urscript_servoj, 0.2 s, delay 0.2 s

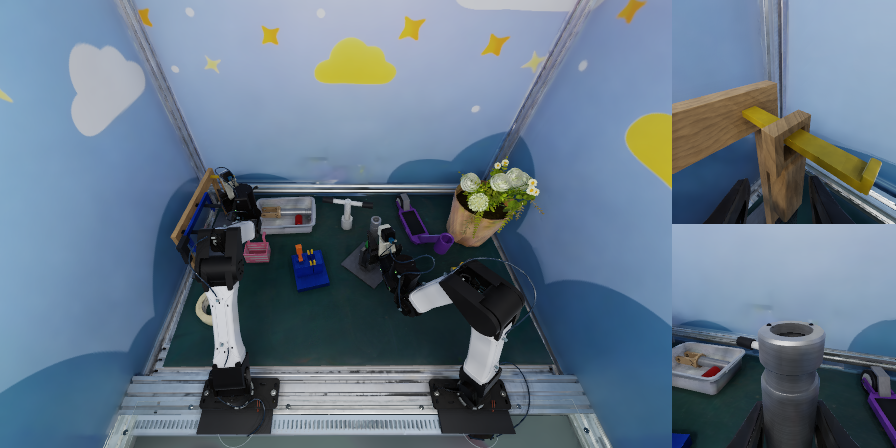R joints 37 107 37 75 20 -3, 410 -71 184, 95 28 9, 28 -96 2, 31. L joints 4 133 90 40 -39 -3, 614 453 184, 73 69 -3, 69 -73 2, 44. Camera -142 54 870, 65 0 -76, 0 -100 0
servoj([0.6413, 1.8736, 0.6480, 1.3153, 0.3452, -0.0545]) # right
rq_move(170) # right
servoj([0.0644, 2.3213, 1.5678, 0.7045, -0.6888, -0.0494]) # left
rq_move(135) # left

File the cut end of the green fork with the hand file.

rq_move(190) # right
servoj([0.0723, 2.3664, 1.6270, 0.6660, -0.6708, -0.0460]) # left
rq_move(133) # left
